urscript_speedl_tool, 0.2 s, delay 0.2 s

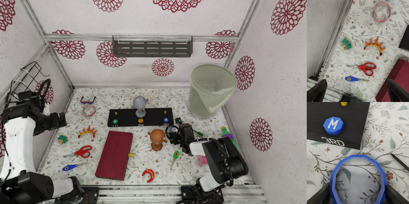R 154 869 468, -17 71 69, 97 -1 25, 79. L -469 644 382, -14 93 34, 93 0 38, 95. Camera 887, 1 77 64, 100 -1 0

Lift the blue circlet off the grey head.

speedl(in_tool([0.003, -0.001, -0.002, 0.00, 0.00, 0.00]), a=5) # right
rq_move(73) # right
speedl(in_tool([0.000, 0.000, 0.000, 0.00, 0.00, 0.00]), a=5) # left
rq_move(0) # left
